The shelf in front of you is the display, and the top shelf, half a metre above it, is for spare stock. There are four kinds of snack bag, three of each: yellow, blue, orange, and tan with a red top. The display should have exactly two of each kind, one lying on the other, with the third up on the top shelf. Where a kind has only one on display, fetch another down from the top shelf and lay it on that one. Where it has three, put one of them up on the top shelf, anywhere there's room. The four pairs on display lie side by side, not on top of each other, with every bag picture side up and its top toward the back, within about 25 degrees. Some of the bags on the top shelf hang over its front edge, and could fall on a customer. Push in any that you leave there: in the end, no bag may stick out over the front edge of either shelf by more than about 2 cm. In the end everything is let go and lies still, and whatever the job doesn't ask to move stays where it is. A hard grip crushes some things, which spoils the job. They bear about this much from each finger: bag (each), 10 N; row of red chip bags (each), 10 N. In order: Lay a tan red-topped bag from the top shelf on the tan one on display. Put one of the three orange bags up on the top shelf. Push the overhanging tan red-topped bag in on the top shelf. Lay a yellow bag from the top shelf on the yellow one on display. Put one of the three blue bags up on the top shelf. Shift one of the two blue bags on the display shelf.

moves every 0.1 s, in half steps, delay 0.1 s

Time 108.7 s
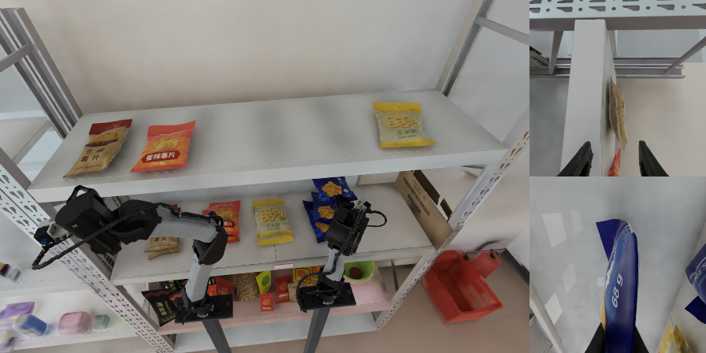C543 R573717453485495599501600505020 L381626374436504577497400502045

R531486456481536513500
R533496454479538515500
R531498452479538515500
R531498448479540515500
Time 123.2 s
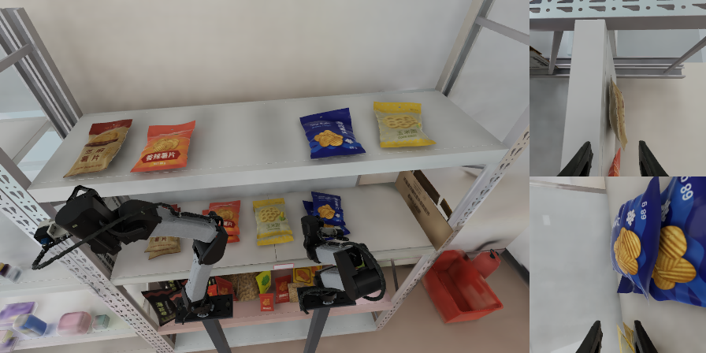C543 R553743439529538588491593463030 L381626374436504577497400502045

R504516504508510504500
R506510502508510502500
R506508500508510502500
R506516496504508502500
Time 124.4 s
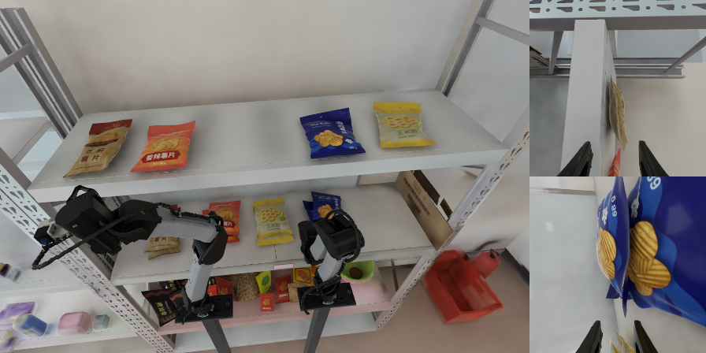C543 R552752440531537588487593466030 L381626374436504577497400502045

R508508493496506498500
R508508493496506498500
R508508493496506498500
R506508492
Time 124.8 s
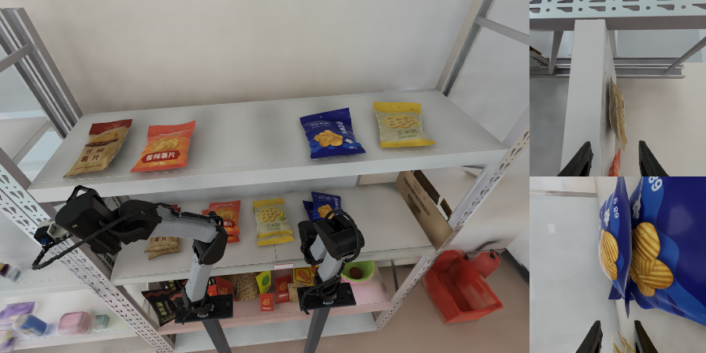C543 R552752440532536588487593467030 L381626374436504577497400502045

R504508494
R502506496
hold
hold
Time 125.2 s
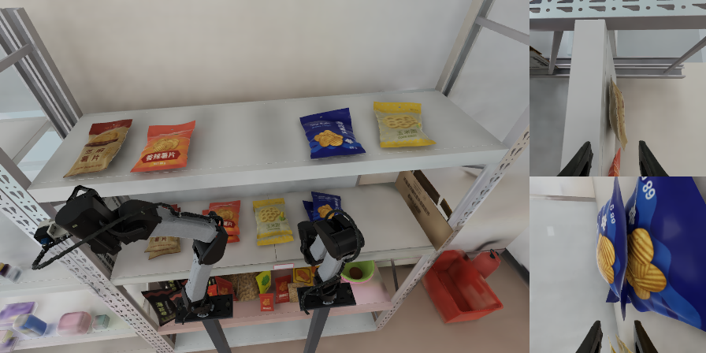C543 R553753439534537586487593466030 L381626374436504577497400502045

hold
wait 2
R509508521
R516514535
R514510539
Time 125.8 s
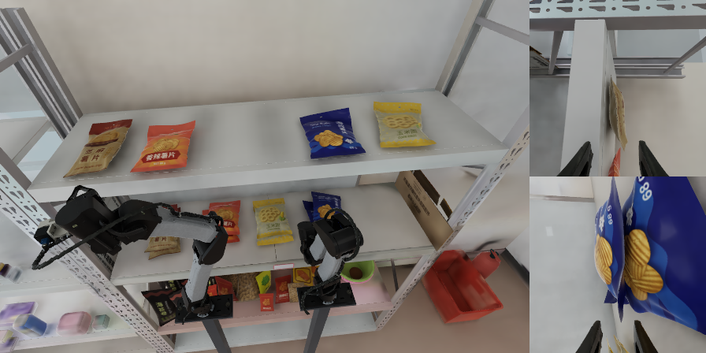C543 R554755439535539585487592463030 L381626374436504577497400502045

R503490550510494503500
R495480556514490503500
R497486552510492503500
R497490544508492502500
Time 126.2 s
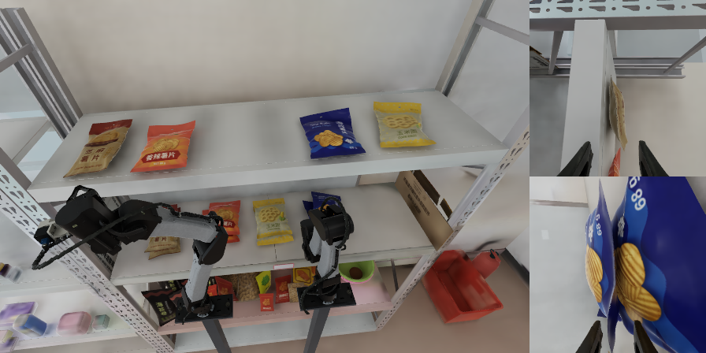C543 R557758444537540584487592462030 L381626374436504577497400502045

R496488540508492500500
R496492536506492500500
R498492534506494500500
R498490534506494500500
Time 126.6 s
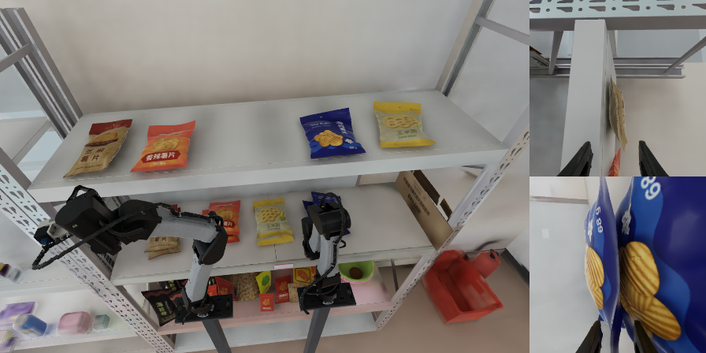C543 R557758447536539585486592463030 L381626374436504577497400502045

R498490530506494500500
R498490528506494500500
R499490522504494500495
R497490520504494500495
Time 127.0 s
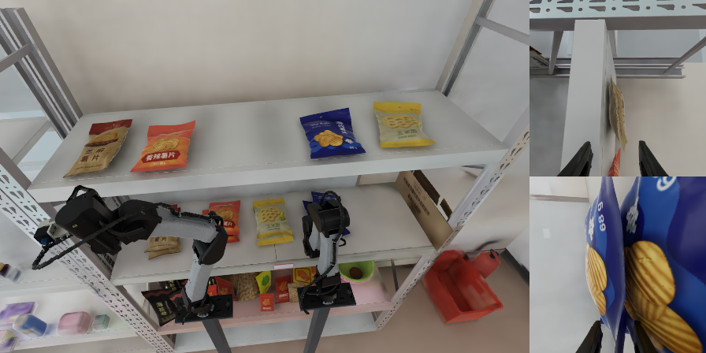C543 R558758450535539585486592464029 L381626374436504577497400502045

R497490518504494500494
R497490516504494498494
R497490516504496498494
R497490516504496498494
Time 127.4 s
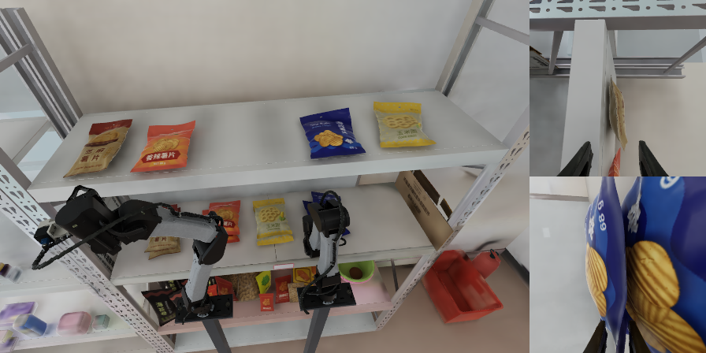C543 R558758450535539585486592464021 L381626374436504577497400502045

R497492514504496500494
R498494508504498500495
R498494506
R498494504
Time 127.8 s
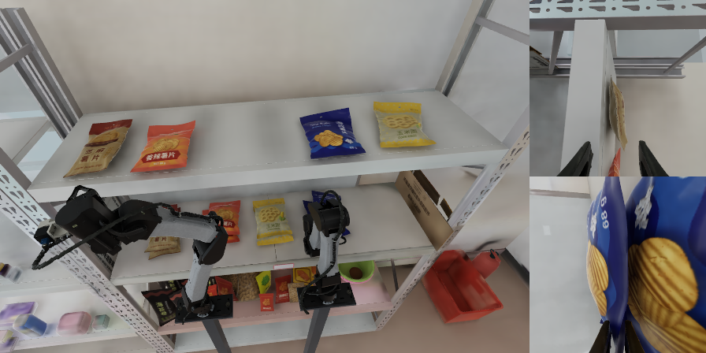C543 R558758451534538586487592464015 L381626374436504577497400502045

R498494504
hold
hold
hold
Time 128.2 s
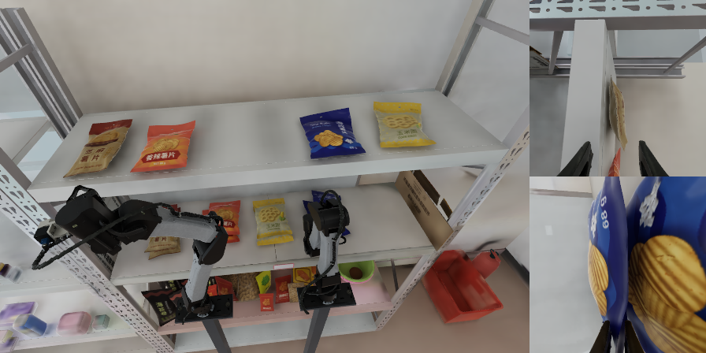C543 R557757452534537587487593465014 L381626374436504577497400502045

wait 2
R503500490500496500500
R503498482500492500500
R500496472498486500500
R500494464498482500500
R498488474502484500500
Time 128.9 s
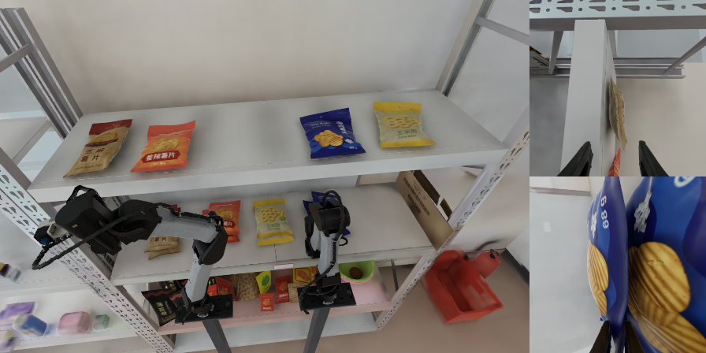C543 R558757449531538587488593464014 L381626374436504577497400502045

R495492478500484502500
R493496482496484502500
R493494478496486502500
R493500478494486502500
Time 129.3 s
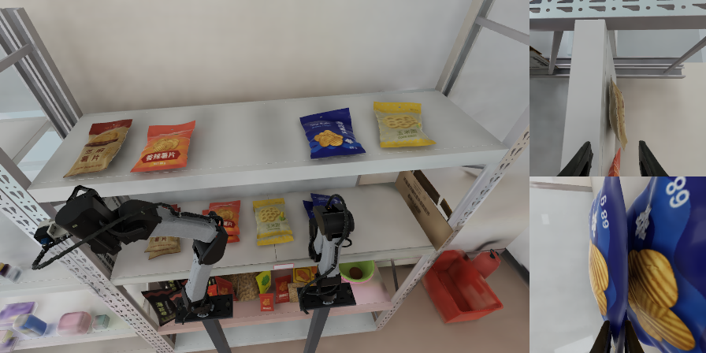C543 R559755447526537589490593464014 L381626374436504577497400502045

R494512474486486501500
R496516472482486503500
R494514472480486503500
R492522473482490501500
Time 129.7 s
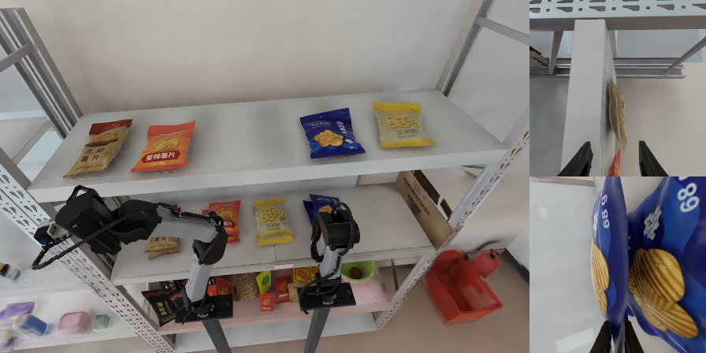C543 R559753445521538590490592463014 L381626374436504577497400502045

R492532475482492501500
R493536480484494501500
R495526484488496501500
R497522484490496499500
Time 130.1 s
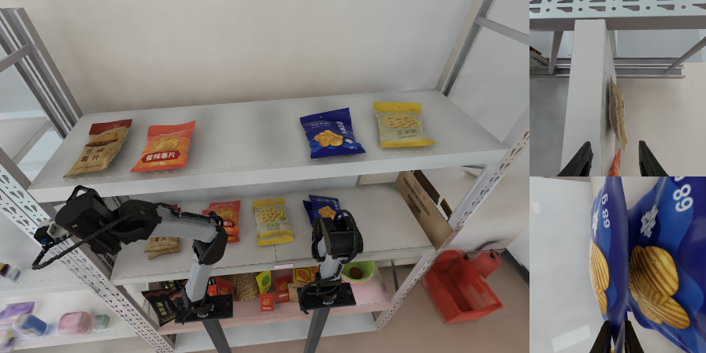C543 R558753444519541589491591460014 L381626374436504577497400502045

R497518486492498500500
R499514488494498500500
R499508492
R500504496
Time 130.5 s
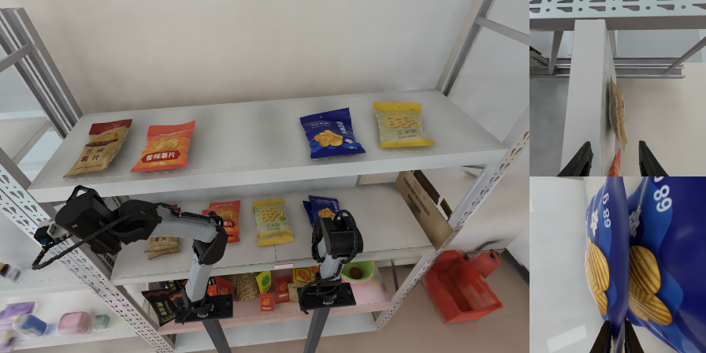C543 R558756442517545588491589456014 L381626374436504577497400502045

hold
hold
hold
R502498504498500500517
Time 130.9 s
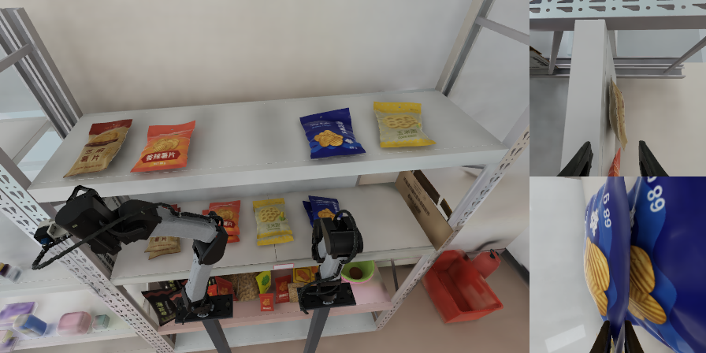C543 R558756442517545587492589455014 L381626374436504577497400502045

R501498508496500502517
R501500510496500502516
R499500512496500502507
R496500496494502502500
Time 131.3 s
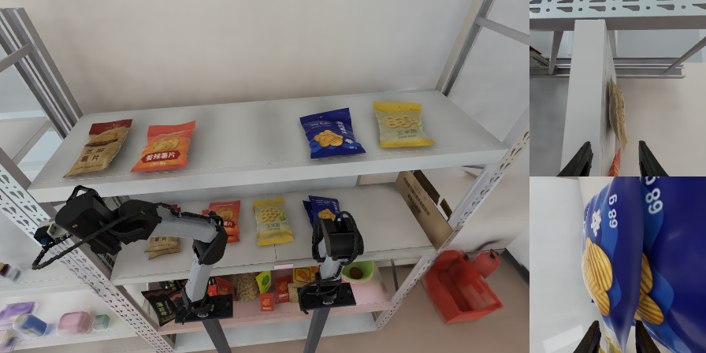C543 R558757442517547587492588454035 L381626374436504577497400502045

R495498478490504503500
R493490457492510503500
R490492439490514503500
R493492423484514503500
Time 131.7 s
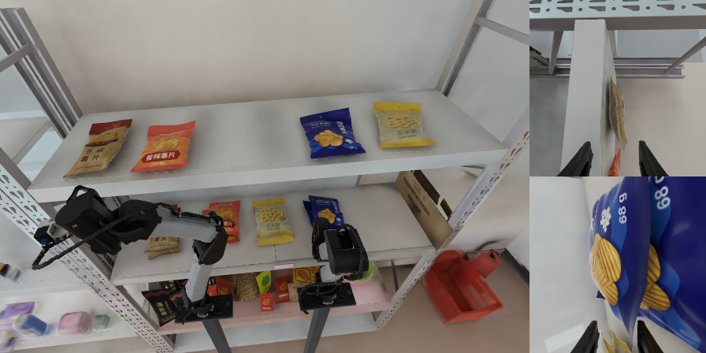C543 R556753440516546587491589455036 L381626374436504577497400502045

R501486420482514501500
R510466429480514499508
R512456441474512496508
R515476459472512496500
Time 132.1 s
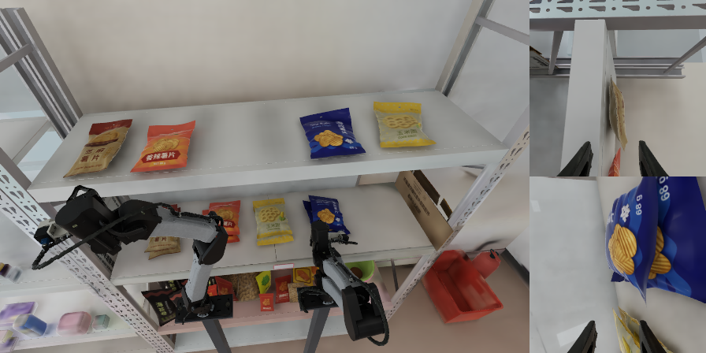C543 R553742431516543589488590459042 L381626374436504577497400502045

R512500469476510497500
R512524475480510497500
R509516485488508499500
R506502492496508500500
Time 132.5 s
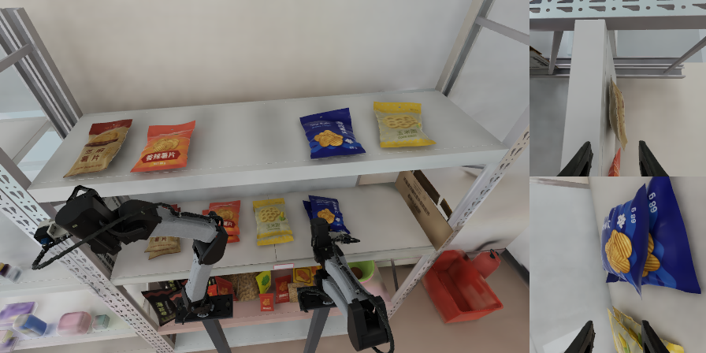C543 R554741427518551584489586450044 L381626374436504577497400502045

R506496496498506500500
R504492500
R504488502
R502488504
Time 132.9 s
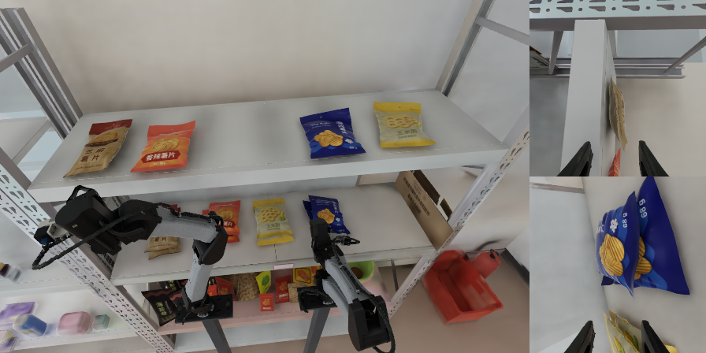C543 R555742426520553582488585449044 L381626374436504577497400502045

R500494502
hold
hold
hold
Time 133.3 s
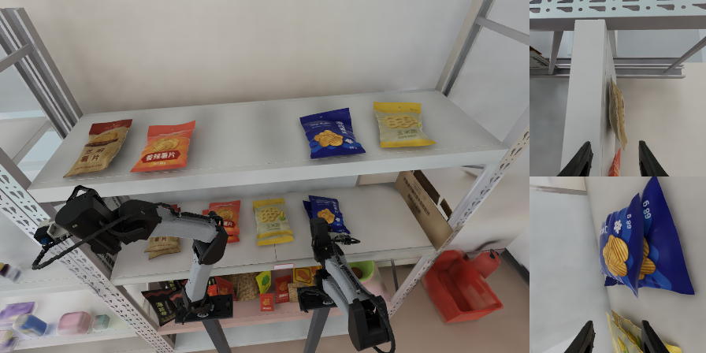C543 R555741427521552583487585449044 L381626374436504577497400502045

hold
hold
hold
hold
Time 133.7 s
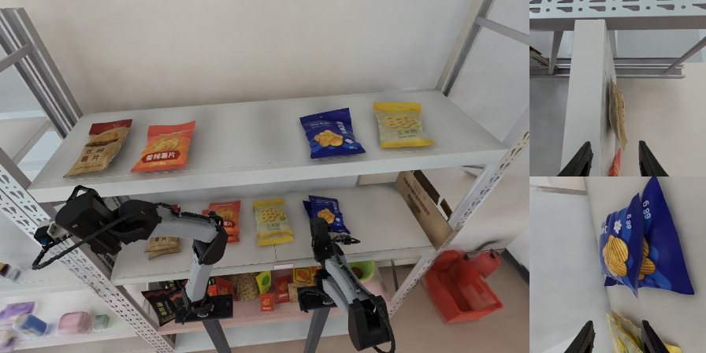C543 R555741427521552583487585449044 L381626374436504577497400502045

hold
hold
hold
hold
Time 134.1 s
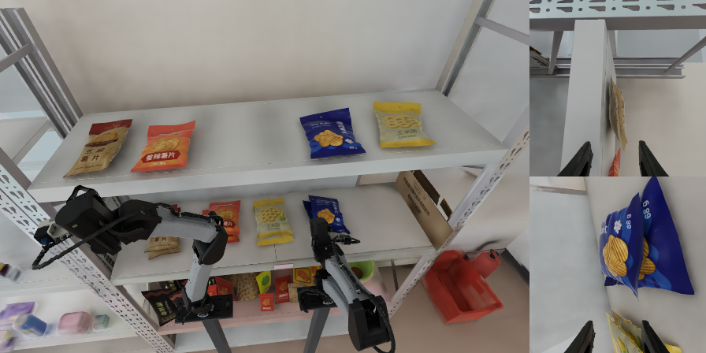C543 R555741427521552583487585449044 L381626374436504577497400502045

hold
hold
